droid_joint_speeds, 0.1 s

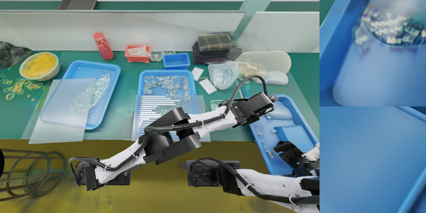R joints -88 91 29 10 -28 -28, 91 -557 17, 49 -53 -69, -76 -65 -4, 91. L joints -67 150 123 -12 0 0, 264 -404 47, 30 -73 -61, -92 -38 0, 0. Camera 52 2 559, 41 1 -91, 1 -100 0

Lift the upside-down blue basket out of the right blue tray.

[0.01, -0.03, -0.04, 0.04, 0.03, 0.03, 0.01, -0.01, 0.03, -0.01, 0.05, -0.01, -0.01, 1.00]
